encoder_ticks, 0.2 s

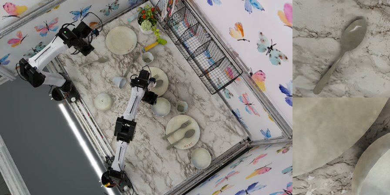R joints 39 141 126 -80 20 10, 381 -49 63, 16 -30 -94, 50 -80 34, 77. L joints 13 72 69 -73 1 1, 239 363 190, 23 5 -97, 22 -98 0, 0. Camera 197 -303 1445, 13 20 -97, 84 -54 0
2496,3655,3483,1140,2279,2166,77,2197,2871,2837,1223,2061,2058,0

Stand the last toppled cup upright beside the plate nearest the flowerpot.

2495,3628,3551,1071,2225,2032,93,2197,2871,2837,1223,2061,2058,0
